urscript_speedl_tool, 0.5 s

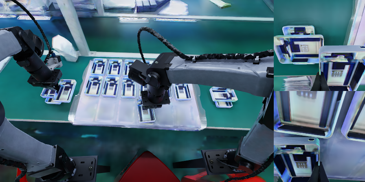R 75 513 228, 2 100 -3, 99 -2 11, 2. L -338 476 298, 1 100 -1, 100 -1 -3, 2. Camera 566, 1 86 52, 100 -1 0

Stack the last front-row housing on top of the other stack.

speedl(in_tool([-0.009, 0.098, -0.035, 0.01, 0.01, 0.03]), a=5) # right
rq_move(255) # right
speedl(in_tool([0.013, -0.045, -0.001, 0.00, 0.01, 0.00]), a=5) # left
rq_move(255) # left
